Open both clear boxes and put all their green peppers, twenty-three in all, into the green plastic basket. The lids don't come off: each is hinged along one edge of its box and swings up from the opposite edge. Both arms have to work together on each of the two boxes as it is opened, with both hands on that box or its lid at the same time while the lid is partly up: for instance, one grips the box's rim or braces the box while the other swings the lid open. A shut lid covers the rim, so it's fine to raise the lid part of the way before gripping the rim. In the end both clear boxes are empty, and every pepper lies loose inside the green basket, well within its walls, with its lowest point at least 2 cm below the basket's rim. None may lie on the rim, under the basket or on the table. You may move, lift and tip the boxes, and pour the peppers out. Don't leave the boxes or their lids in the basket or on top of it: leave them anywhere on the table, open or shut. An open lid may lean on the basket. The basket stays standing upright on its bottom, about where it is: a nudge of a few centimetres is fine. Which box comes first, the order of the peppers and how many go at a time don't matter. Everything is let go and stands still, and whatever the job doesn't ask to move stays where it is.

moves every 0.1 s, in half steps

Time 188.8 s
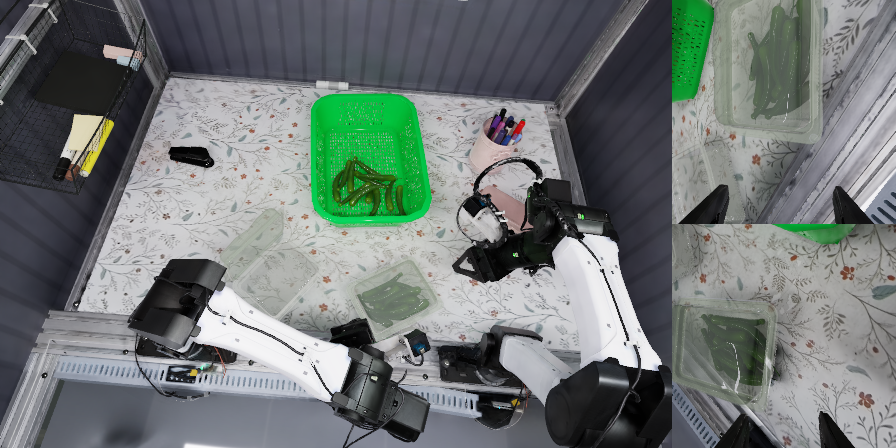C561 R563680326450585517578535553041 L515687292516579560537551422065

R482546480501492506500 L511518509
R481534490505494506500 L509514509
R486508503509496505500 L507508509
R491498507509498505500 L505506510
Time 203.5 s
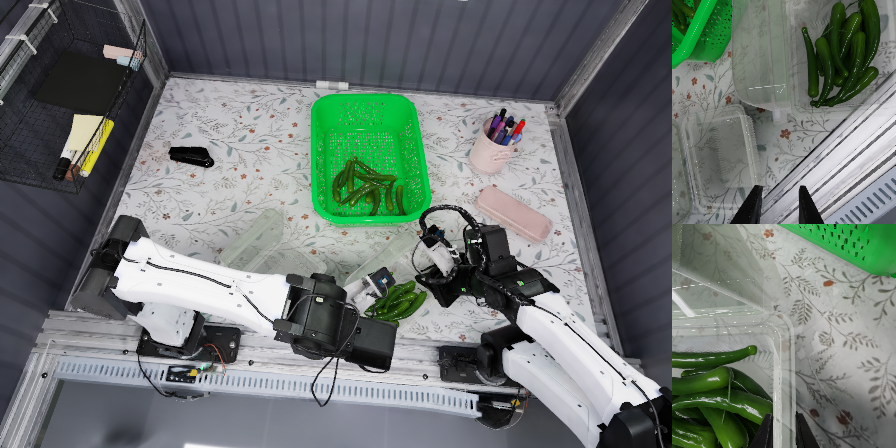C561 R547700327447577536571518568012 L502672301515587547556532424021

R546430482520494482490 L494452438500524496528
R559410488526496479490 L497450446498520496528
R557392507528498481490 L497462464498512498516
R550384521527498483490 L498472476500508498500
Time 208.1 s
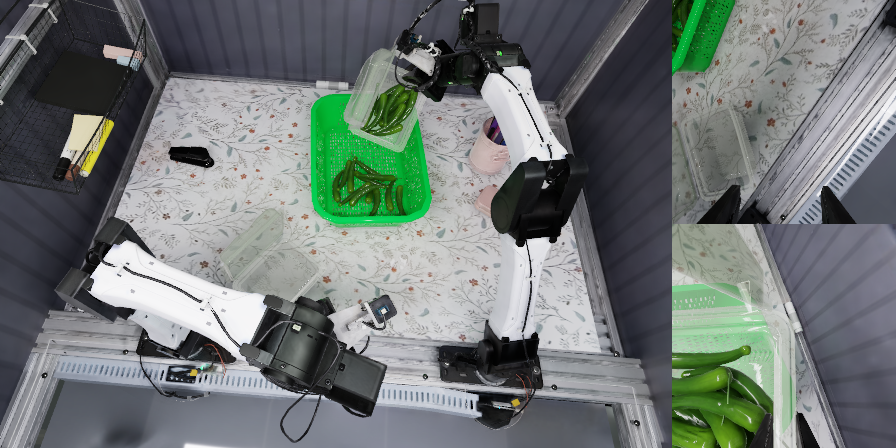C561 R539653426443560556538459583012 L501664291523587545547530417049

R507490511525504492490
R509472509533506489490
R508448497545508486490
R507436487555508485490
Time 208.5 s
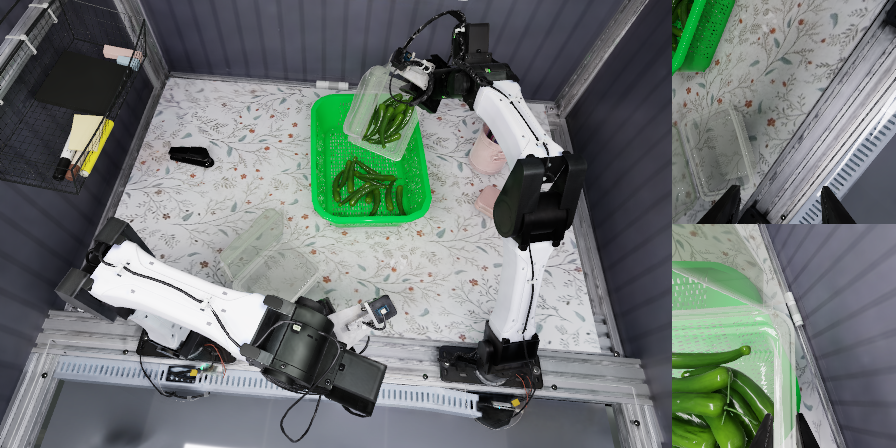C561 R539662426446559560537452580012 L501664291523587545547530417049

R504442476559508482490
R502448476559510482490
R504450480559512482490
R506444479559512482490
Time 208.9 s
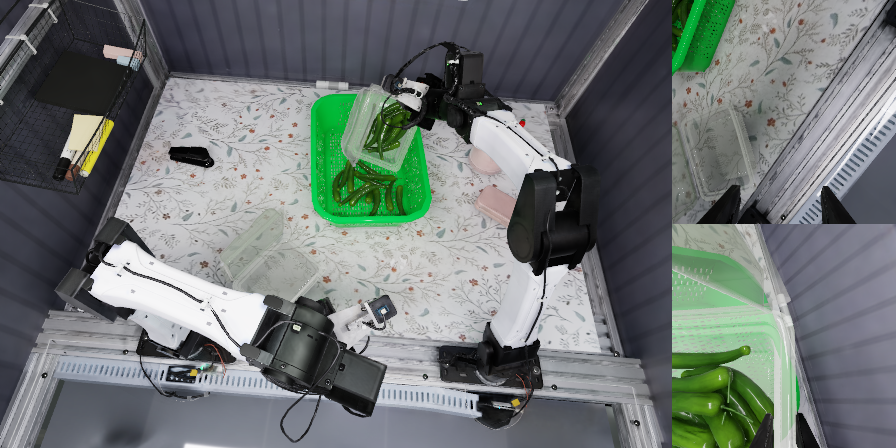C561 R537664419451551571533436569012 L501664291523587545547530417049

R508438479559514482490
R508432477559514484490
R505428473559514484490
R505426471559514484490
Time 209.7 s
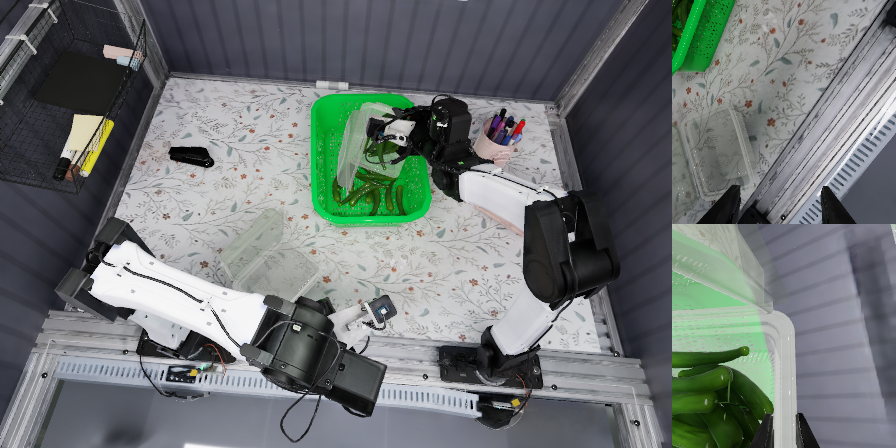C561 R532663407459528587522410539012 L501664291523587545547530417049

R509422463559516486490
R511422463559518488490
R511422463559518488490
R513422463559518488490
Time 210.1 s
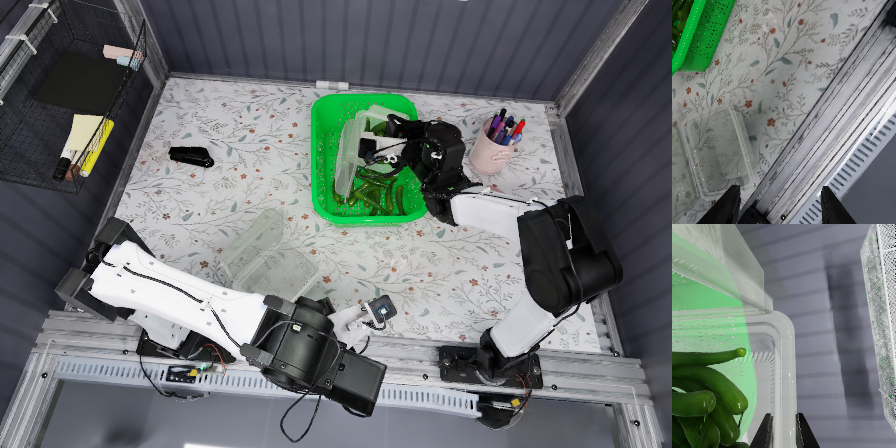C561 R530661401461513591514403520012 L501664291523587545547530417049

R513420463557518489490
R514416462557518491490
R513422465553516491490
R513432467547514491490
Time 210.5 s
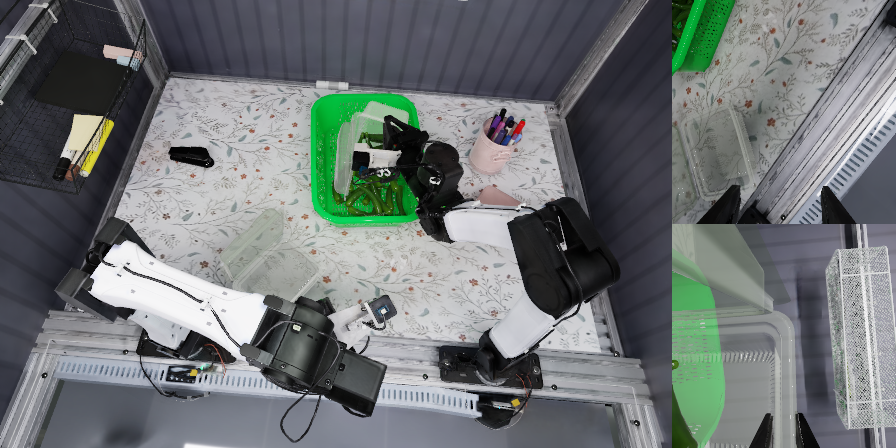C561 R528657397463498593509400501012 L501664291523587545547530417049

R516448476536512495490
R517454484529512493490
R515458491525512492490
R514466495523512492490
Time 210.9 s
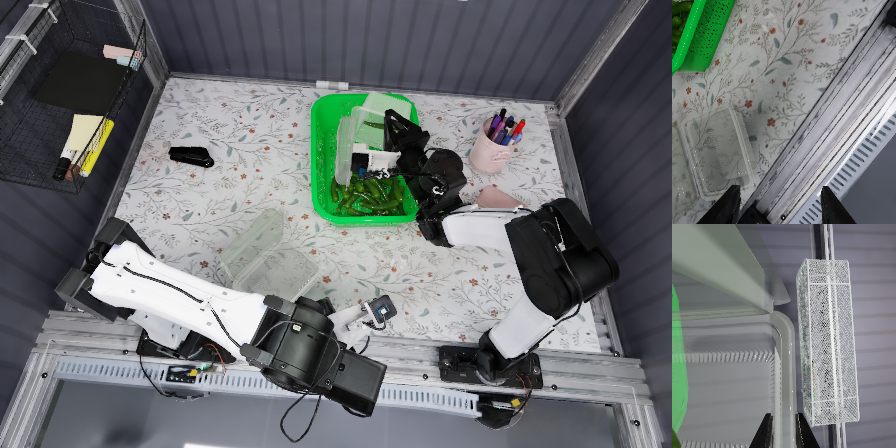C561 R527649394463483591505401484012 L501664291523587545547530417049

R512472497519510492490
R512478499516510494490
R512478501514510497490
R512480501512510499490
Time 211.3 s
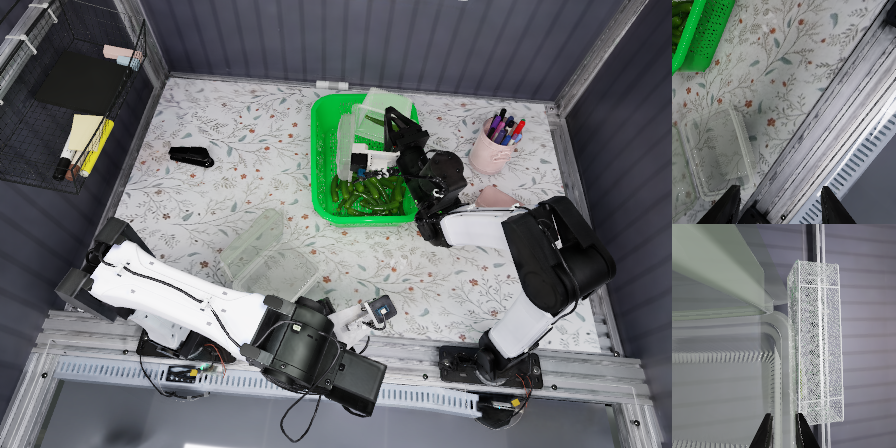C561 R527647394463479591501402478012 L501664291523587545547530417049

R512482501508508499490
R512484501506508501490
R512484501506508501490
R512484501506508501490
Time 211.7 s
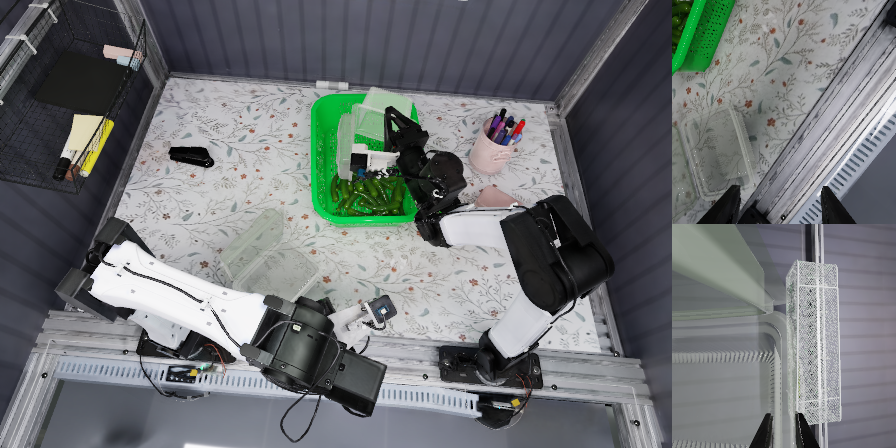C561 R527647394464478590501403477012 L501664291523587545547530417049

R512484501504508502490
R512488501504508502490
R510490501502506502490
R506490499
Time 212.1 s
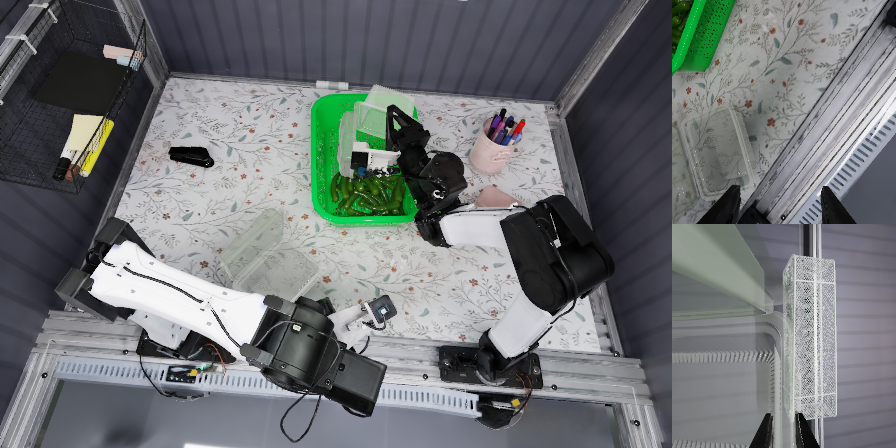C561 R528646394466477591500403475012 L501664291523587545547530417049

R504492500
R502494498
R500494498
R500494498
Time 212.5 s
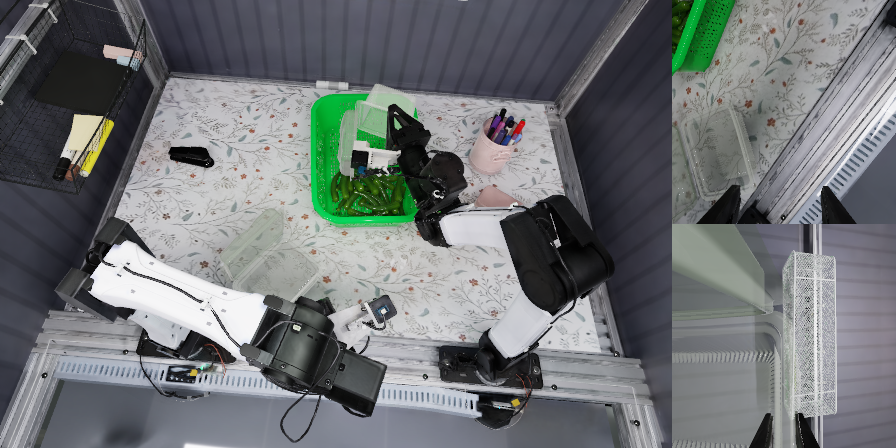C561 R528646394467477591500403475012 L501664291523587545547530417049

R500494498
R500496498
R500496498
R500496498
R500496498
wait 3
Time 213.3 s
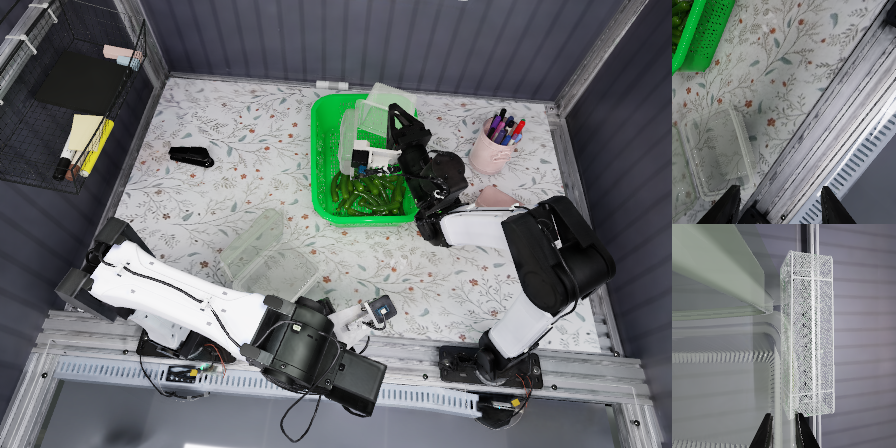C561 R528645394467476591501403475012 L501664291523587545547530417049

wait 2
R498510500491494509490
R498516498482488518490
R509514493469484529490
R519512488459480538490
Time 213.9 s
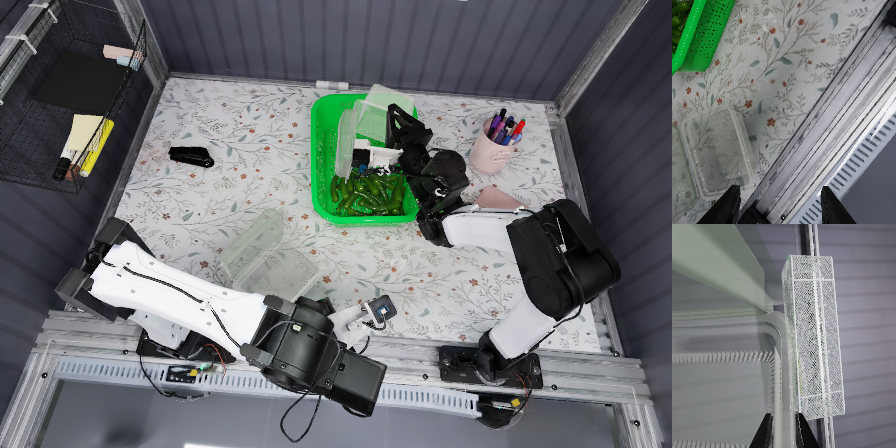C561 R528644393465479591510402481012 L501664291523587545547530417049

R532512479450478541490
R546524476440478542490
R549542469431478535490
R545556464426478527490
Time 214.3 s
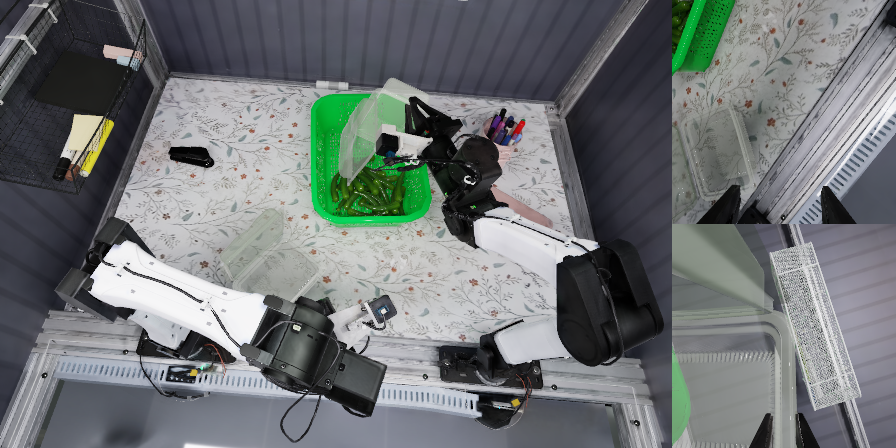C561 R537636389461487591531405500012 L501664291523587545547530417049

R540568458423476519490
R536568456423476515490
R533560451427476511490
R533552445429476509490
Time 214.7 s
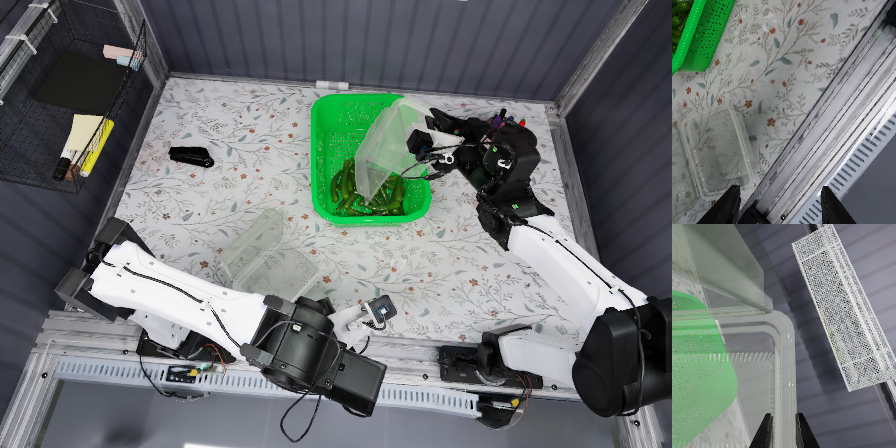C561 R545637383454508588537411528012 L501664291523587545547530417049

R532554437430476505490
R532558431430474503490
R531564425430474503490
R530566419430474505490
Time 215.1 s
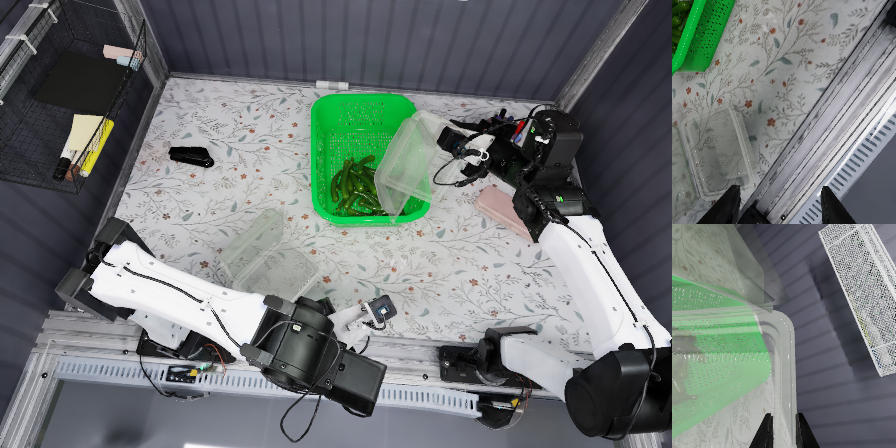C561 R554638375447529580536422551012 L501664291523587545547530417049

R530570413430474505490
R527570409431474509490
R527578407429474509490
R527588409427474511490
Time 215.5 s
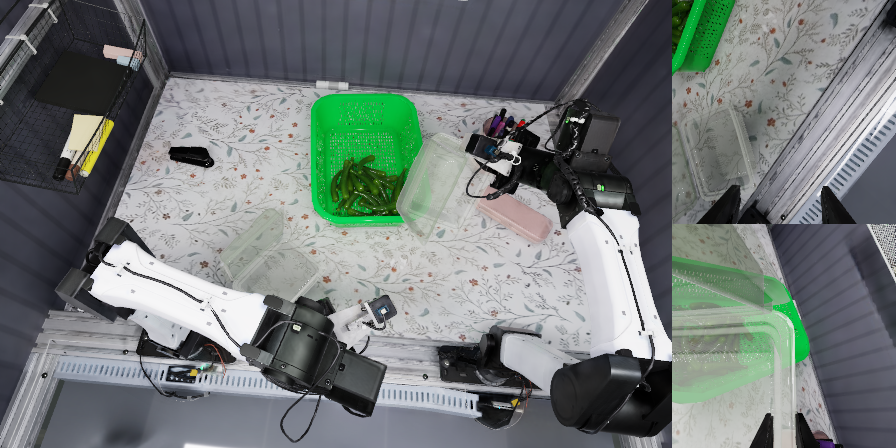C561 R562642365443547567532438571012 L501664291523587545547530417049

R532612413423474511490
R536624410423476509490
R534636412422474507490
R532638415424474505490
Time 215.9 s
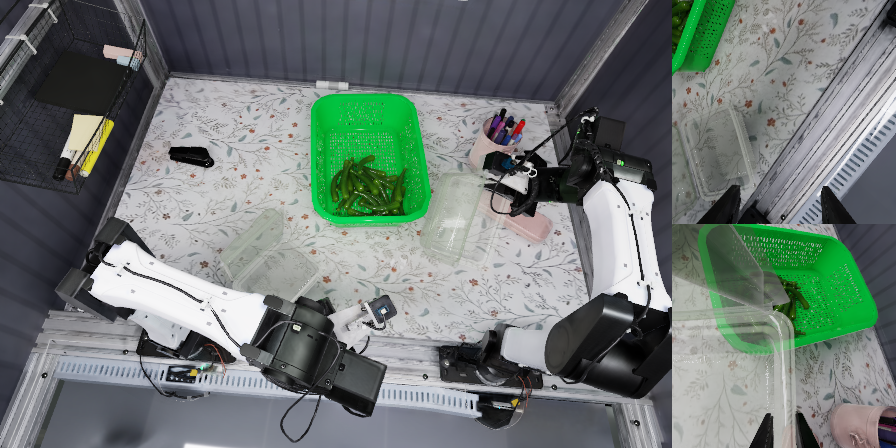C561 R571659358439566544526465590012 L501664291523587545547530417049

R519640426428472507490
R512642435430472507490
R499638446436476506490
R491638453438482504490
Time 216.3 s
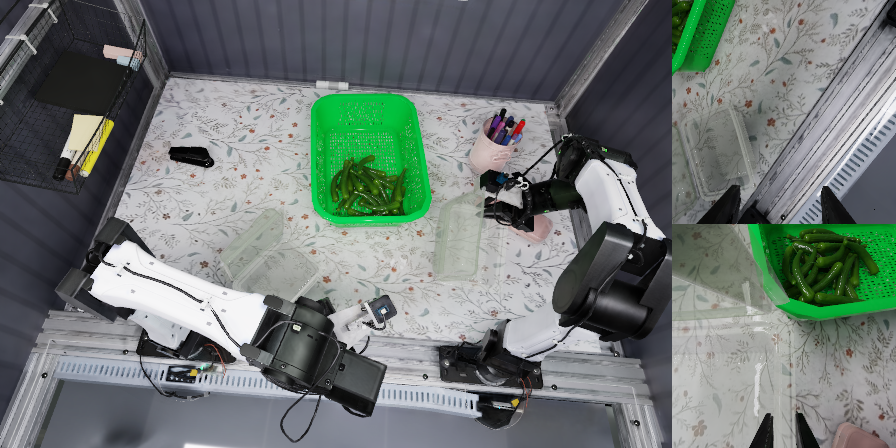C561 R575680354436575517516491598012 L501664291523587545547530417049

R480618454444486505490
R474600458452488505490
R474580462465492507490
R479568466473496511490
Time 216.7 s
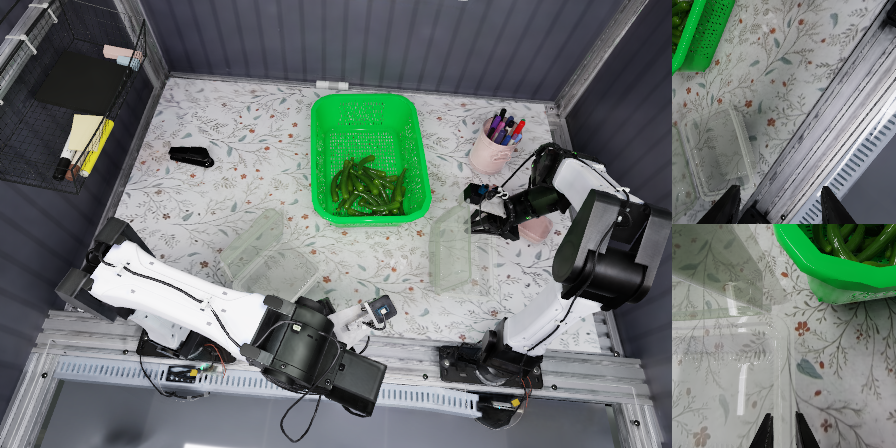C561 R573694352436577503510505599012 L501664291523587545547530417049

R482554462475500510490
R482544458473500513490
R482534456473500513490
R482528454473500513490
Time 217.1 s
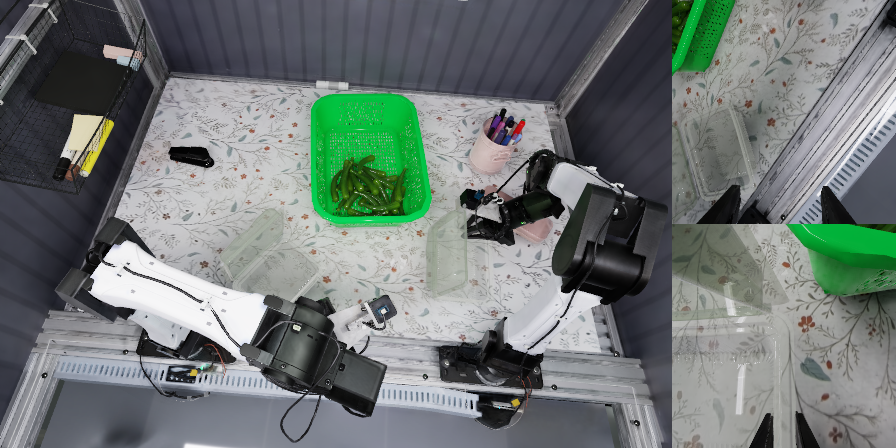C561 R573698352436577501510507599012 L501664291523587545547530417049

R482524456475500512526
R482522456475500512526
R484518459477500510520
R484514459477500510500
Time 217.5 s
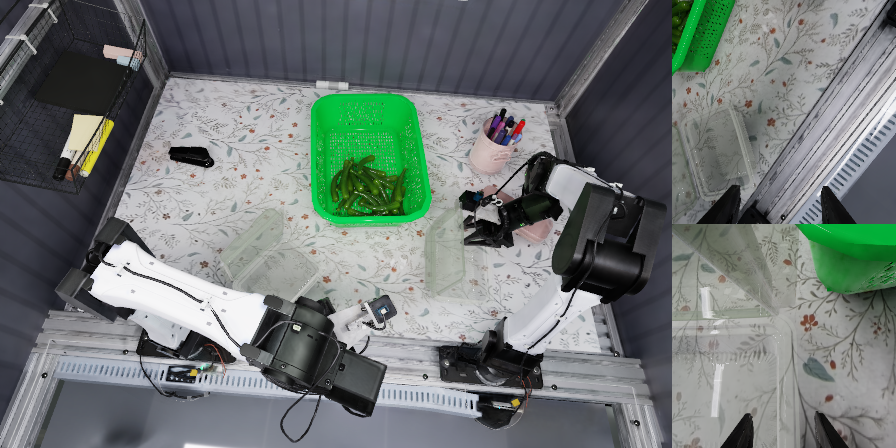C561 R572699352436577501511507599036 L501664291523587545547530417049

R484514459477500512500
R484514457475500512500
R484510461477500510500
R487502471483500510500
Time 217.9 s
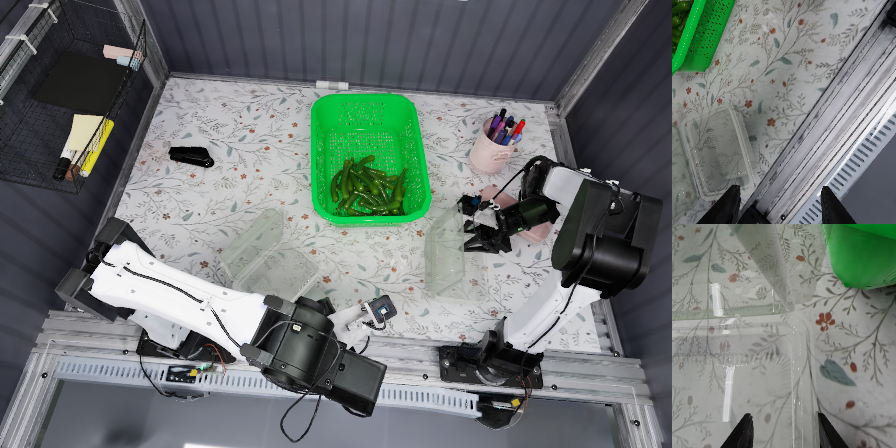C561 R571702348434575496510515598036 L501664291523587545547530417049

R490494483491500507500
R493494491494500505500
R495496494
hold
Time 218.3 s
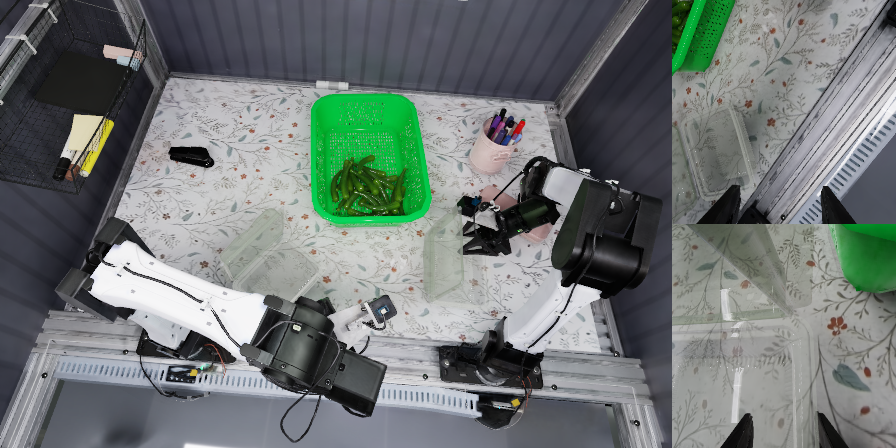C561 R570701347433574493510518598036 L501664291523587545547530417049

hold
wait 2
R500488504
R501476506
R503450512
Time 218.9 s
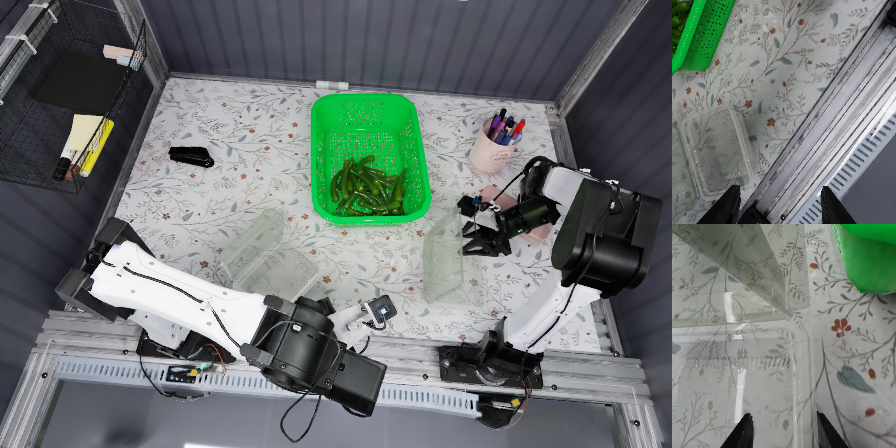C561 R570700346432573492510520598036 L501664291523587545547530417049

R504424520
R524420516506504499500
R543426504504510500500
R550440495502512500500
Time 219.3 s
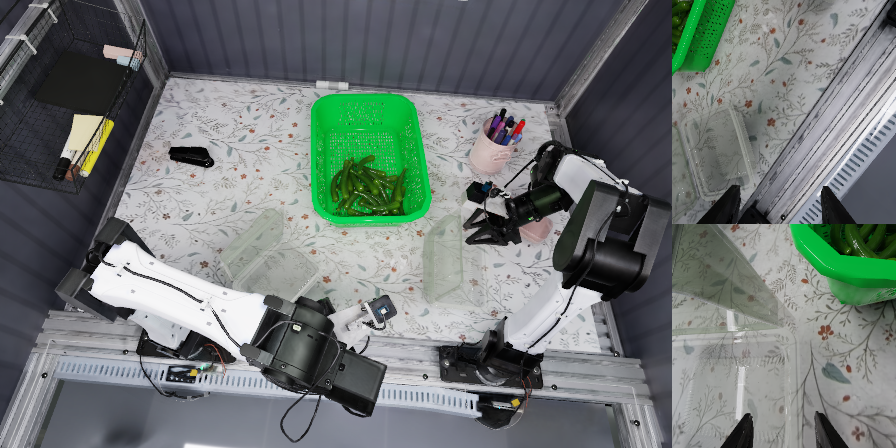C561 R574691348431572494512520597036 L501664291523587545547530417049

R552450493502510498500
R536460495504504496500
R528468495506502495500
R518476496505500493500
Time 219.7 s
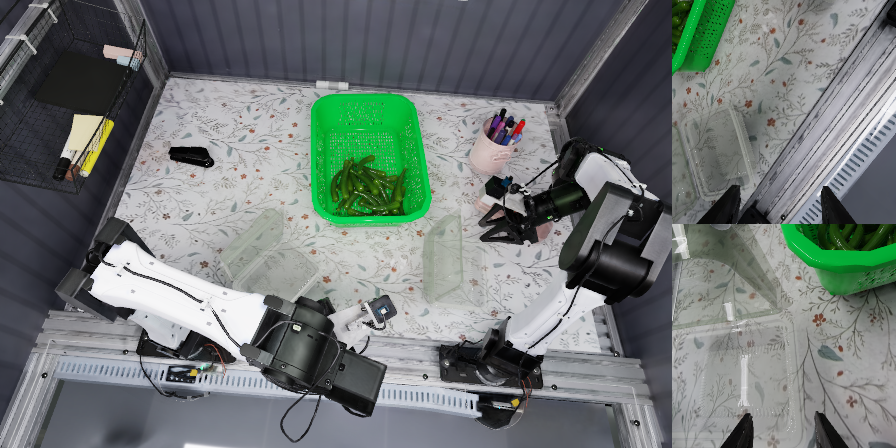C561 R579687348430571496516521596036 L501664291523587545547530417049

R514482499505498493500
R512484503507498491500
R513484505507500491500
R513486505507500491500
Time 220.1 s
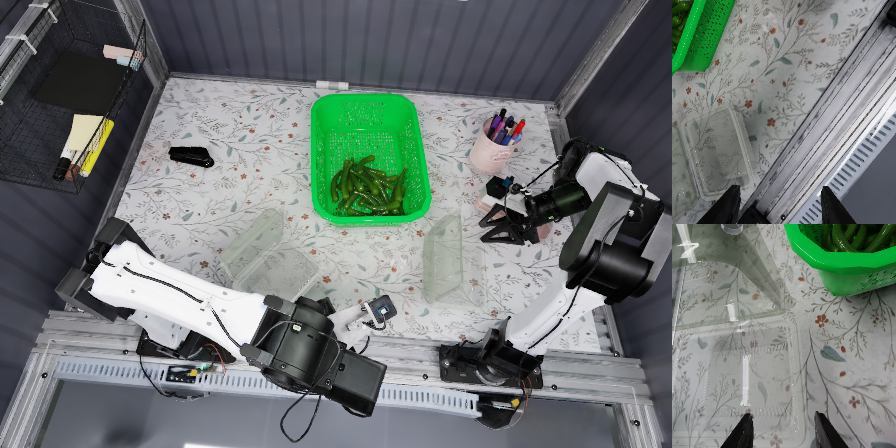C561 R579686347429571496516521596036 L501664291523587545547530417049

R513486505507500491500
R512488503505500491500
R508494501503500494500
R504500500
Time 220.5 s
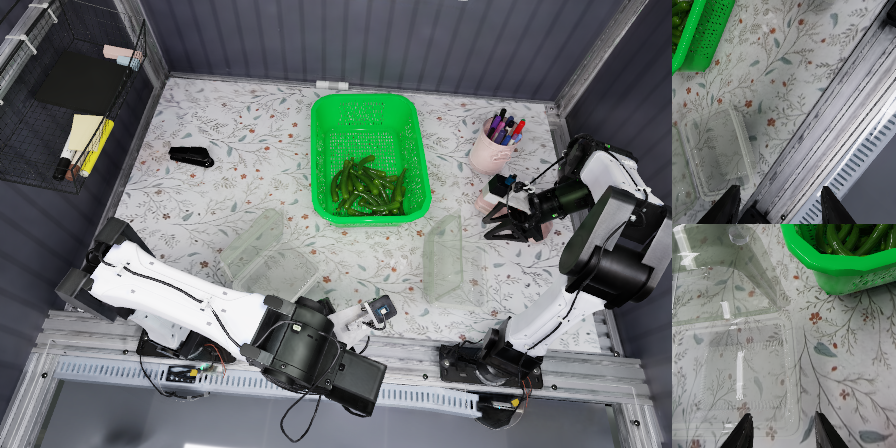C561 R580685348432573498516517597036 L501664291523587545547530417049

R502502498
hold
hold
hold
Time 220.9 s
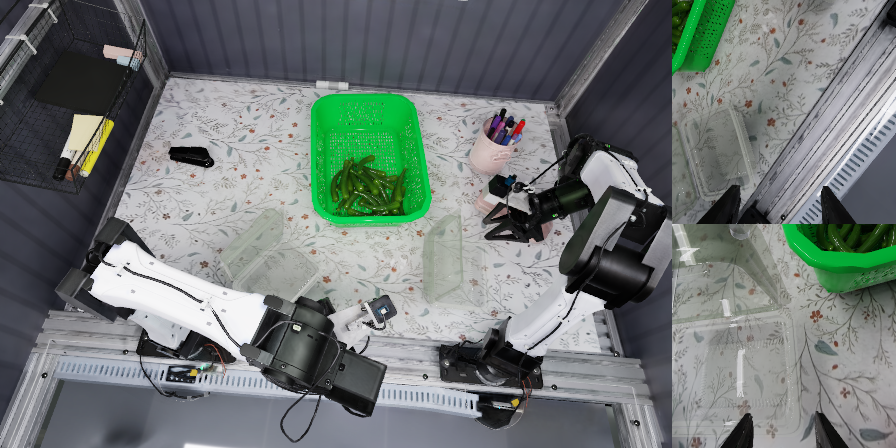C561 R580685348432573498516518597036 L501664291523587545547530417049

hold
hold
hold
hold
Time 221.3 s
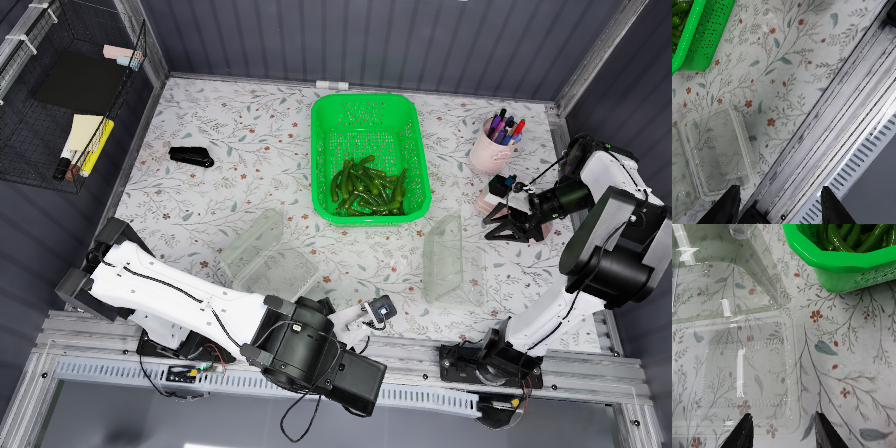C561 R580685348432573498516518597036 L501664291523587545547530417049

hold
hold
hold
hold
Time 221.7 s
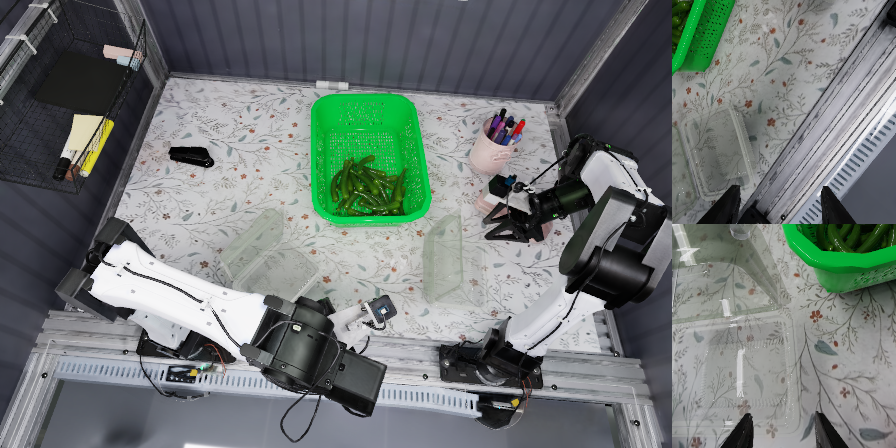C561 R580685348432573498516517597036 L501664291523587545547530417049

hold
hold
hold
hold
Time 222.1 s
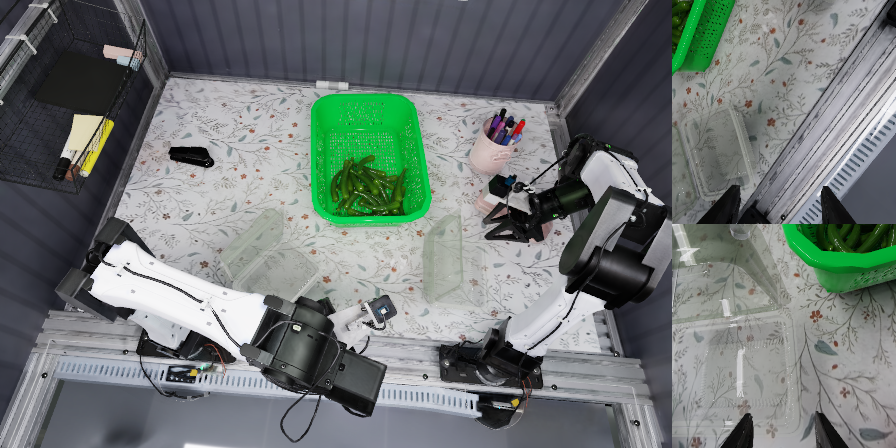C561 R580685348432573498516517597036 L501664291523587545547530417049

done
